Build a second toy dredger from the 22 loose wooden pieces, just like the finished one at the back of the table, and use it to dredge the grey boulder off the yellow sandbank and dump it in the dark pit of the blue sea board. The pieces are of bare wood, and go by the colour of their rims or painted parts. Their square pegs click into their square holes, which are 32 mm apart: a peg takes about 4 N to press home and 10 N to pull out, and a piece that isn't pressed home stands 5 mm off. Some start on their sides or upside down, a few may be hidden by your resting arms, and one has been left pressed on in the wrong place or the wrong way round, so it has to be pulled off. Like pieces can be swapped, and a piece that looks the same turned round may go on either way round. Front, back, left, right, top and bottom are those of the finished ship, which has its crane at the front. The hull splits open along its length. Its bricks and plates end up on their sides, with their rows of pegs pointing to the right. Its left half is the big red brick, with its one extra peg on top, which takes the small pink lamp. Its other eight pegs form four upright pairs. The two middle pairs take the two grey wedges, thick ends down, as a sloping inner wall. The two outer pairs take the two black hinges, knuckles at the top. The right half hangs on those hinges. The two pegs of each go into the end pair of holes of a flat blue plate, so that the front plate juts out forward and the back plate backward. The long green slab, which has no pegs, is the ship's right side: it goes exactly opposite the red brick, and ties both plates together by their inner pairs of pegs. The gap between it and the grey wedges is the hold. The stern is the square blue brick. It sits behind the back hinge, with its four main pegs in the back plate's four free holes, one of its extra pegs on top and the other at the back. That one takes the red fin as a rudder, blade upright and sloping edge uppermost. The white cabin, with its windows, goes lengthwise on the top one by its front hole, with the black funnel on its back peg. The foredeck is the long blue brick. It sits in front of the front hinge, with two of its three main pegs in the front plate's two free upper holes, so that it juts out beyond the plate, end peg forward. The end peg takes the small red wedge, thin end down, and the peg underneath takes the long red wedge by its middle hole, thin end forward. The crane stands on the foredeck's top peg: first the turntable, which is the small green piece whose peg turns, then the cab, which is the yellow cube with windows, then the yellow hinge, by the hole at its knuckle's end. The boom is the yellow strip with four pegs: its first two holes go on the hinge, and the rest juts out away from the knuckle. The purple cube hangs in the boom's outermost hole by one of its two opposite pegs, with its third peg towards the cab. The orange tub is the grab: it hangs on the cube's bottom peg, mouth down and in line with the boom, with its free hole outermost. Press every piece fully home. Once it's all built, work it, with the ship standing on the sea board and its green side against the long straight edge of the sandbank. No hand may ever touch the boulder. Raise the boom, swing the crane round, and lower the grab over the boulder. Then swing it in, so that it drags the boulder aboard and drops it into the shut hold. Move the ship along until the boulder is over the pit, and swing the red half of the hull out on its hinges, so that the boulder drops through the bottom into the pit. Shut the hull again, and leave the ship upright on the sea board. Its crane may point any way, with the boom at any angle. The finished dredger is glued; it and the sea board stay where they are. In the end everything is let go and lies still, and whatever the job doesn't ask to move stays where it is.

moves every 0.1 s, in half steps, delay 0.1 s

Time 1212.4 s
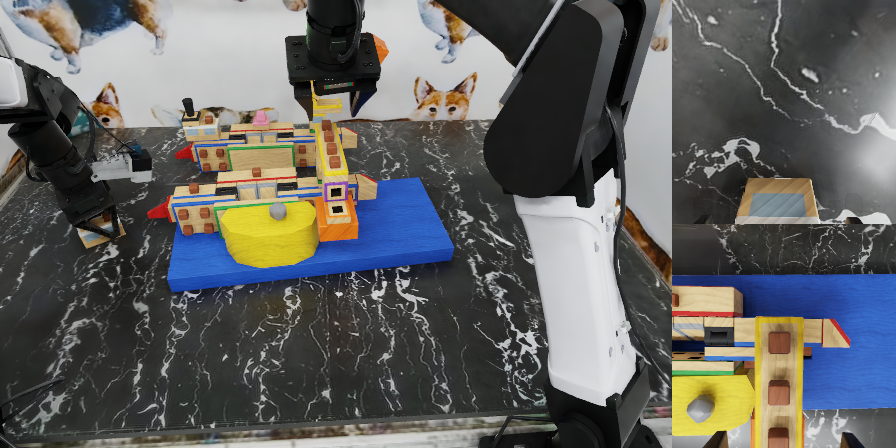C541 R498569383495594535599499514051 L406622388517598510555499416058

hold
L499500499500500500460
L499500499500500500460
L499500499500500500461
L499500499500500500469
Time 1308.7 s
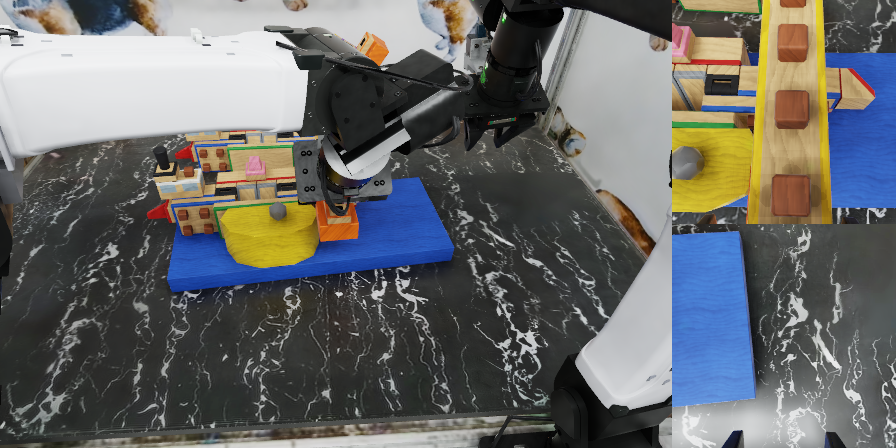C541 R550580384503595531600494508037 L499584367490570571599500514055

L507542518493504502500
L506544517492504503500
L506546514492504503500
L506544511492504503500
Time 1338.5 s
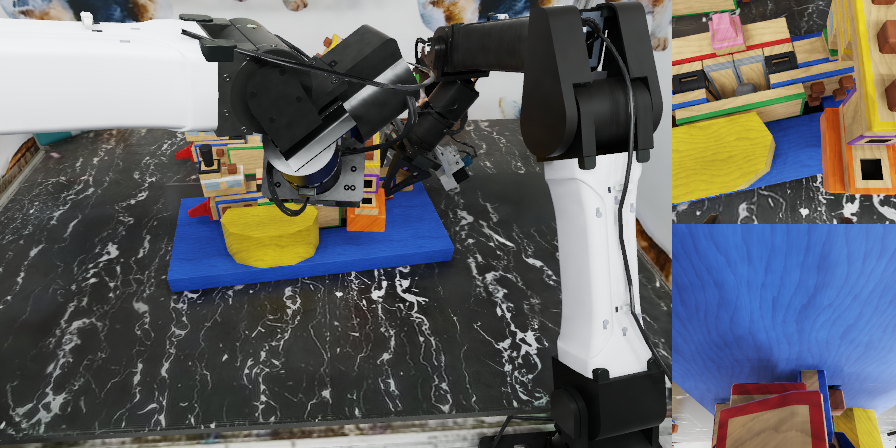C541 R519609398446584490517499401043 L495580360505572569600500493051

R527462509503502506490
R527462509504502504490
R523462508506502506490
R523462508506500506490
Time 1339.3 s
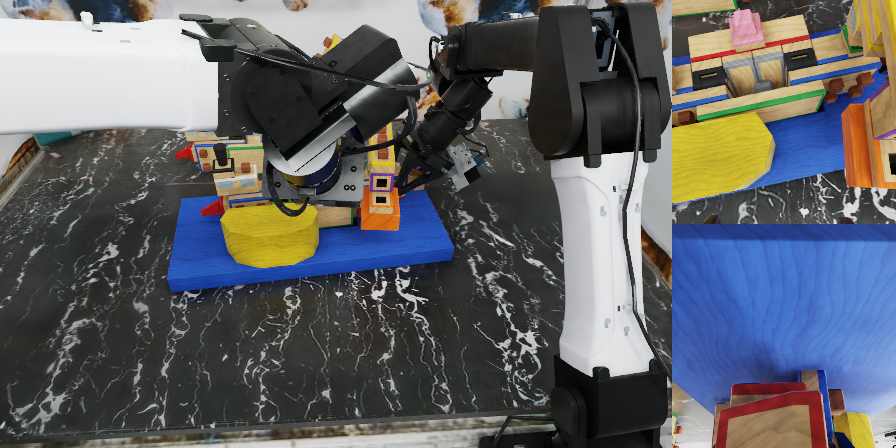C541 R524609398446583490516499401043 L495580360505572569600500493051

R523464508504500507490
R523466508504500507490
R523468508504502507490
R524468509504502507490
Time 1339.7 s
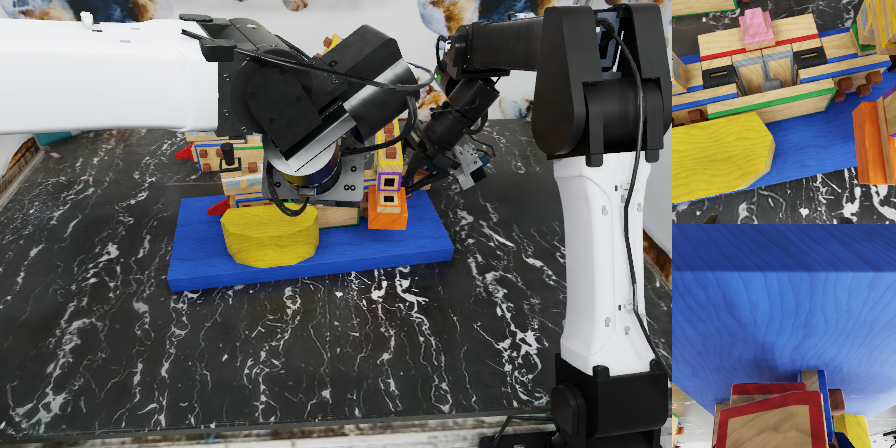C541 R526609399446583490516499401043 L495580360505572569600500493051

R526470508504502507490
R527470509503500508490
R523470508503500508490
R517470508504500507490
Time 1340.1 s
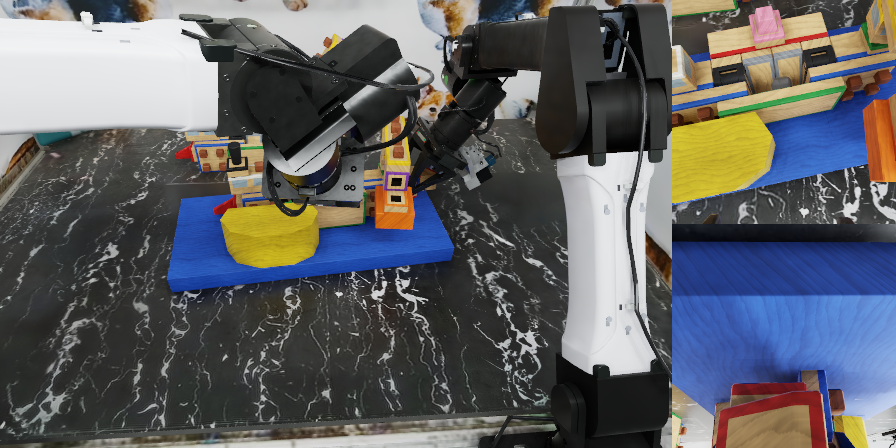C541 R529609399445583490516499401043 L495580360505572569600500493051

R513470507504502507490
R511470505504502507490
R511470505504502507490
R511470505504502507490
R511470505504502507490
R511470505504502507490
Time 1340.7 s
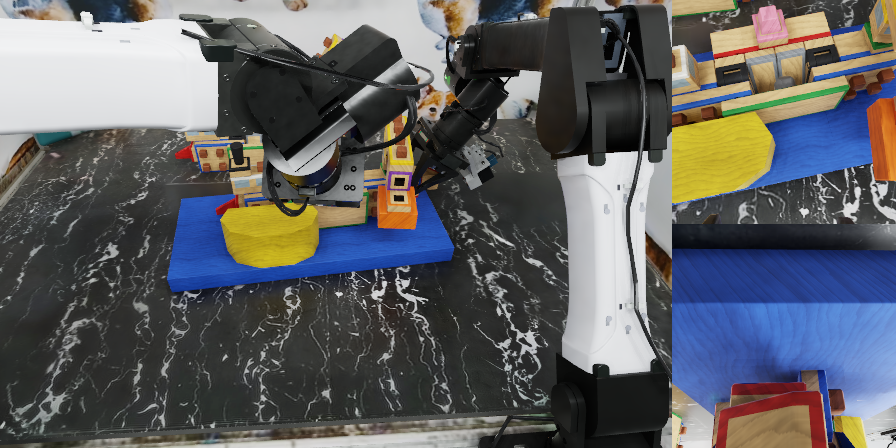C541 R530609399445583490516499401043 L495580360505572569600500493051

R509470506503502506490
R499470504503500506490
R490472502503500506490
R500500500500500500490
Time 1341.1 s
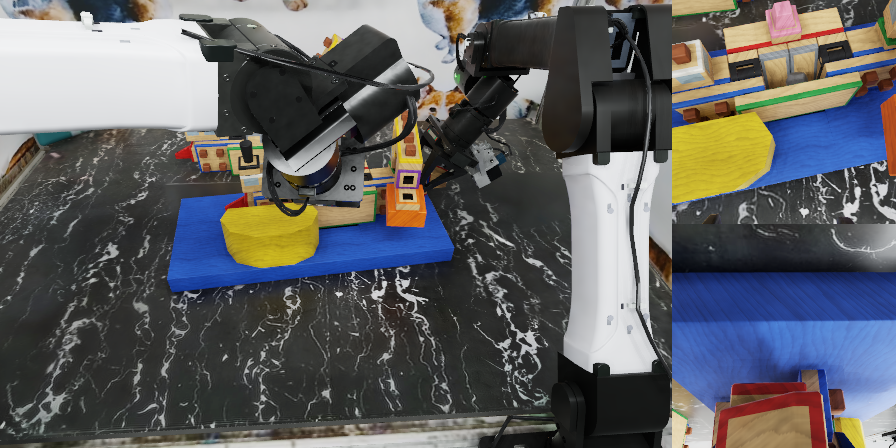C541 R533609400445583491515499401043 L495580360505572569600500493051

R500500500
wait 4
R497504500
R497508500
R497508500500500500520
R497506500500500500520
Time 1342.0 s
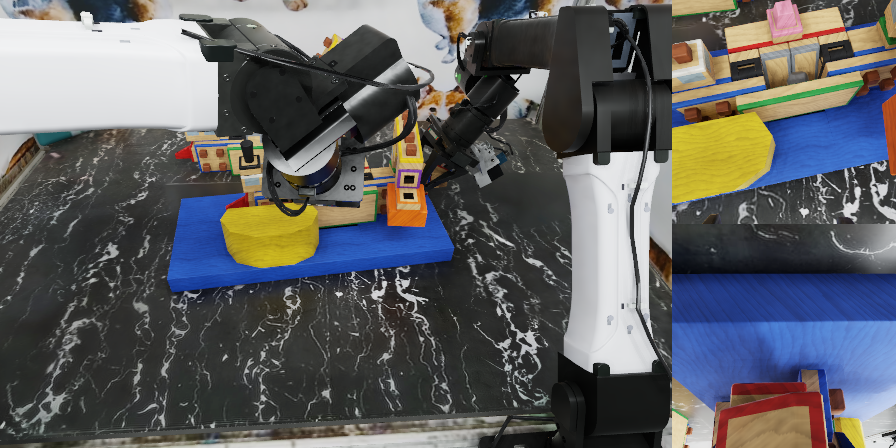C541 R533608400445583491515500401053 L495580360505572569600500493051

R497506500500500500518
R500510500
R501512499
R503512500500498494500
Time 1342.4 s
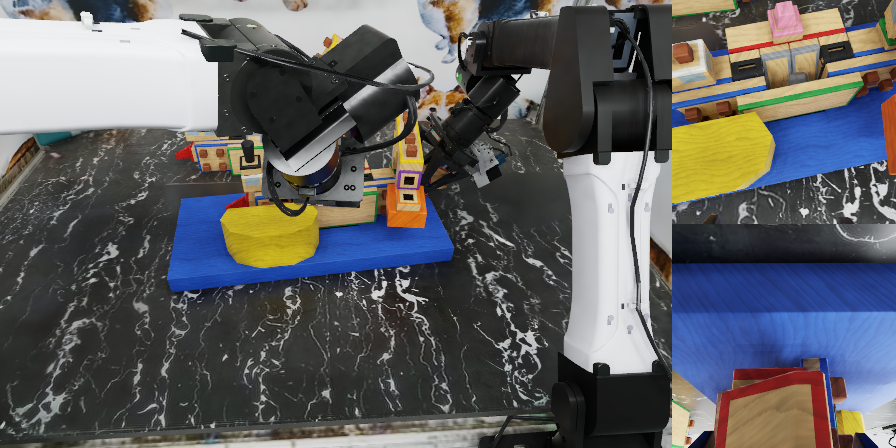C541 R532608400443582491515500401062 L495580360505572569600500493051

R504514499500498494500
R504514499501498493500
R504514499501498493500
R504514499501498493500
R504514499501498493500
R504514499501498493500
R504514499501498493500
R504514499500498492500
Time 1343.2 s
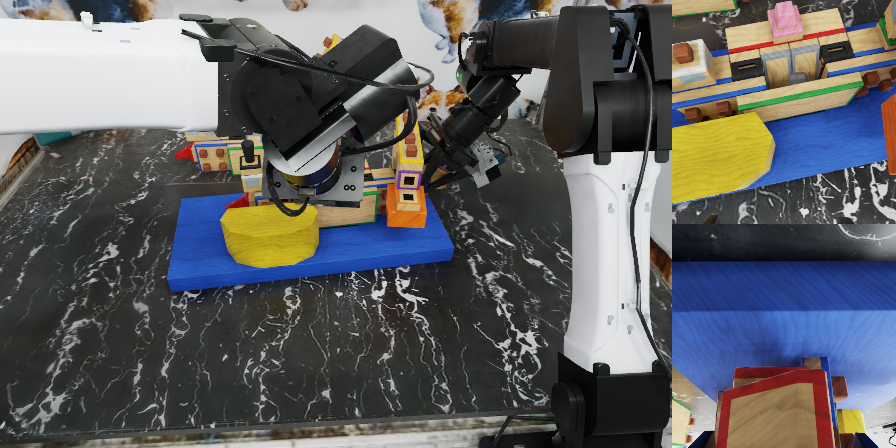C541 R532608400443581491515500401062 L495580360505572569600500493051

R504512499500498492500
R503508500500500494500
R503508500
R501506499
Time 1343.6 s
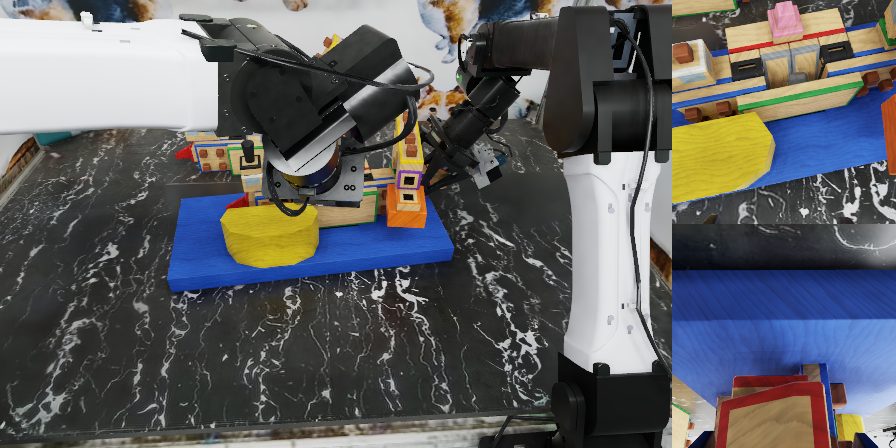C541 R533609400443582492515500401062 L495580360505572569600500493051

R500506497
R500506497
R501504499
R501504499
R501504499
R501504499
R500504497
R501504499
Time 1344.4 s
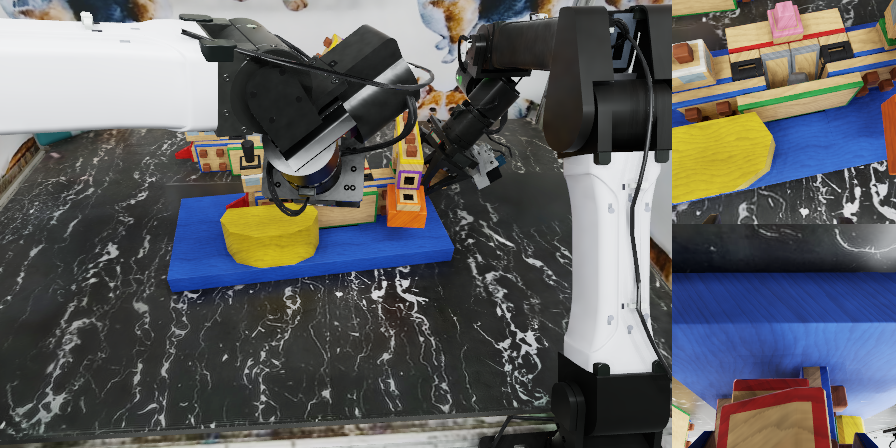C541 R533609400444582492515500401062 L495580360505572569600500493051

hold
hold
hold
R510486501
R523468502
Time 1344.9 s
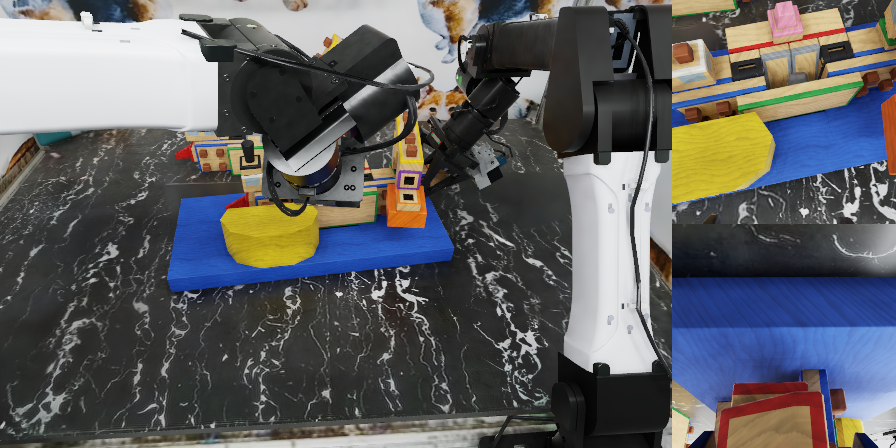C541 R533609400445583491515500401062 L495580360505572569600500493051

R527456504 L475492512496498504500
R530452504 L448486525492496509500
R530460498 L424480535488496513500
R527466492494498500500 L412476537486496512500
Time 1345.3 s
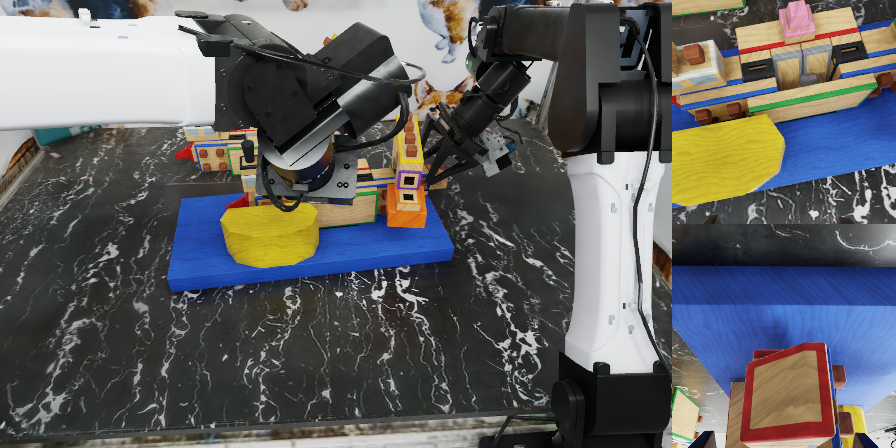C541 R537602402445583494514502401062 L489580363500574567600503496051

R525470494494496500500 L413476530486500512500
R525472494493496499500 L414482526485502510500
R520488491492498500500 L442490514486504509500
R513476496499496499500 L441498510485504510500
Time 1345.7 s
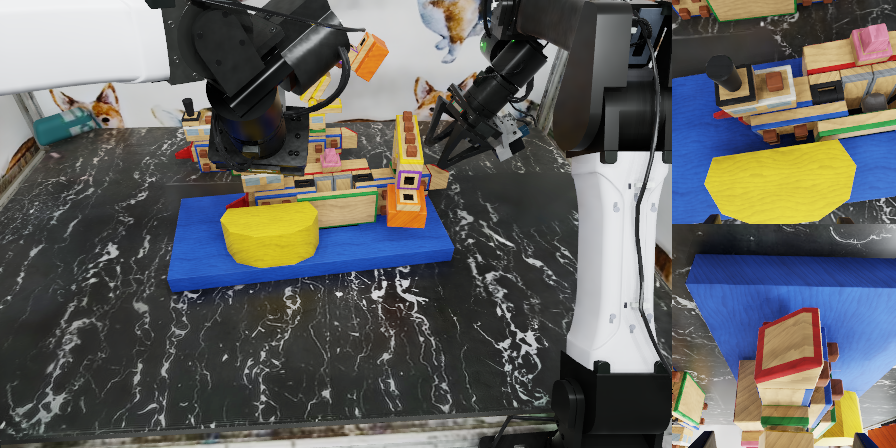C541 R540596402445583495515503401062 L475577370494578562600508500051

R510458501507494498500 L435502510482504510500
R507436513517492497500 L421498513482502510500
R507452510513494498500 L434496511486502506500
R503456503513492496492 L435496501486504506500
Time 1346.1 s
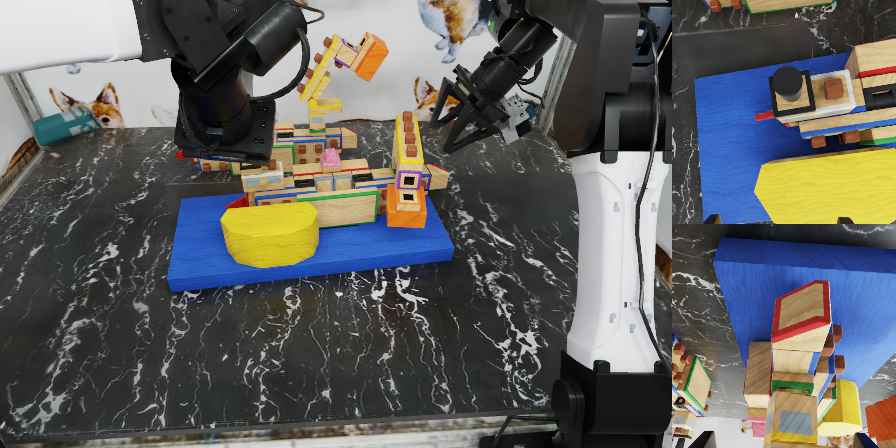C541 R541587405446584501517512402060 L464576373490582556599511501051

R499456499515492495492 L433502497483504506500
R494442503523490494500 L416508497480504506500
R494448503520490497500 L433508497483502506500
R492434500527490495500 L435510490482504505500
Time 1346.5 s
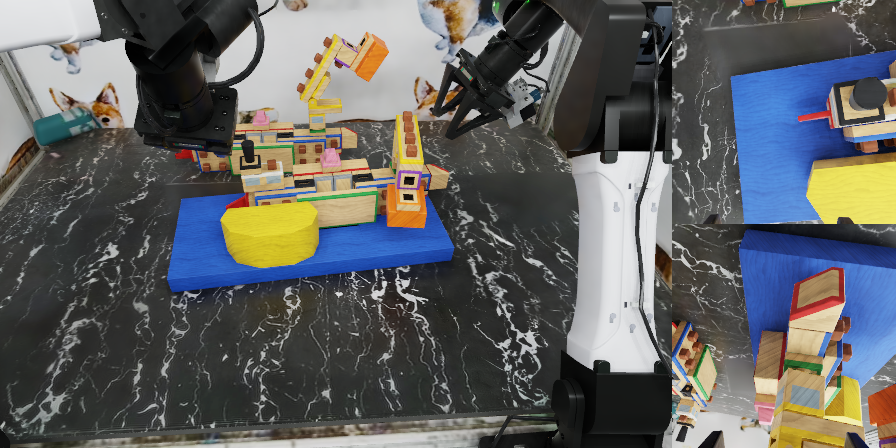C541 R541583406447585505520518404055 L452576374487585551599513503051

R486428497530486495500 L435510487482506502500
R482420496534486494500 L421512484479504502500
R484432499530488495500 L435506487484502502500
R484434499530488495491 L442508483483506500500
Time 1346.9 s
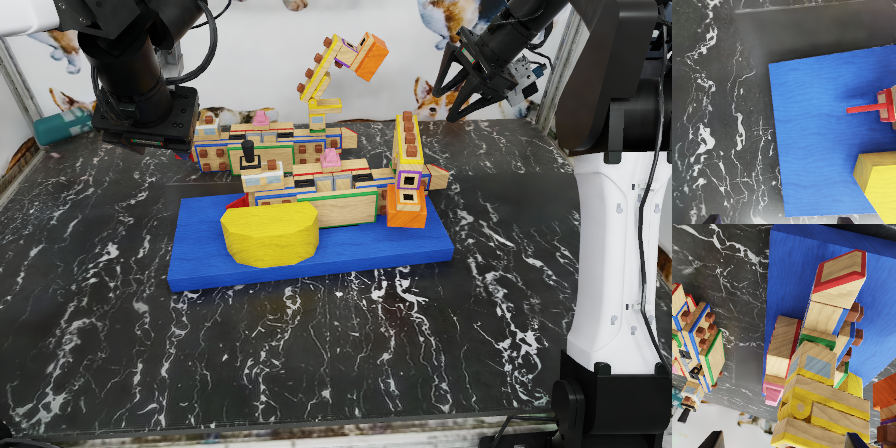C541 R539575405448585512525528407055 L440577374485588545599514504051

R486434503532486495491 L439514477482506499500
R482428505537484494500 L423516473480504498500
R483436503532486495500 L439512477483504497500
R482434499534486494500 L449516473484506496500
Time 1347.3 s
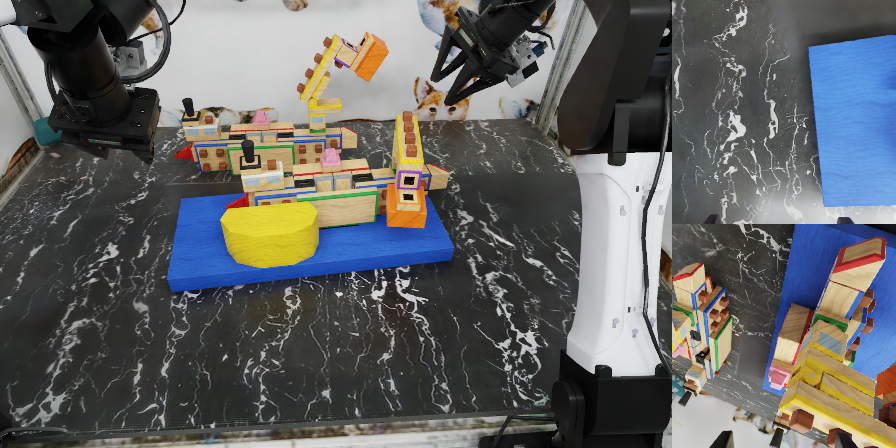C541 R538569405449585517530536412046 L429578372485591539599514504051

R480434500535484492500 L447526468483508495500
R477430500539482491500 L436534463481506493500
R470422499546478486500 L453522474489504495500
R466416498551476485500 L484510485494508494500
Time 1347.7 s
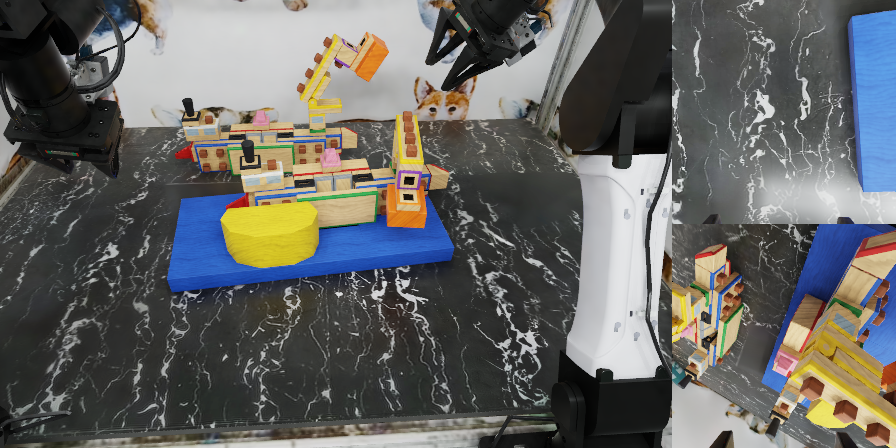C541 R534561403452584525540546421046 L418582367486594532599513504051

R463414498555472483500 L506504494496508496500
R463418501555472481500 L508504497499506496500
R462428505553470479500 L507504498497504497500
R461434506553470476500 L507504498
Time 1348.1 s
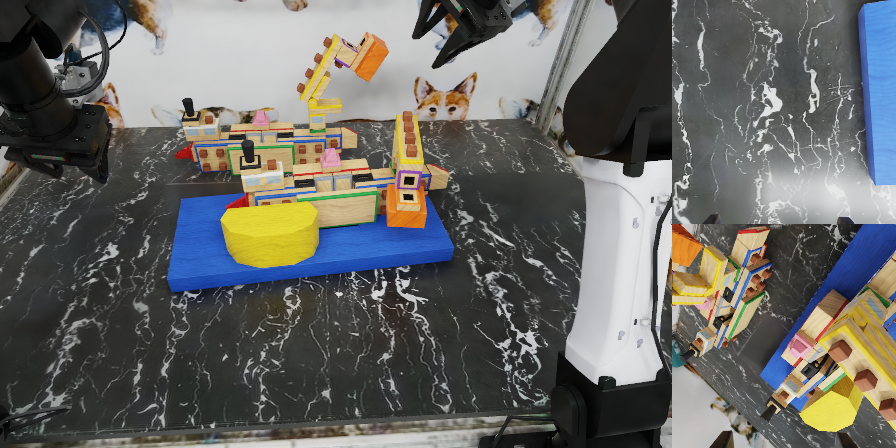C541 R527552401454582534554556438046 L418582367488594532599512503051

R458442509552470475500 L507502498
R459444511552470472500 L507502498
R458454512548468471500 L506502500
R458466515546468469500 L506502500
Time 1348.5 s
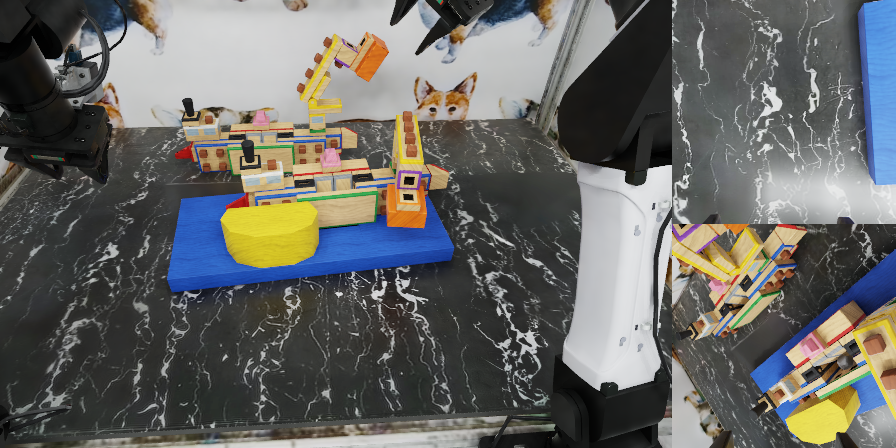C541 R520549400458581541571557458046 L418582367488594532599512502051

R455480518543468467500 L507502498
R454494522539468465500 L507502498
R454514522532468461500 L504502499
R455532523528468460500 L506502500
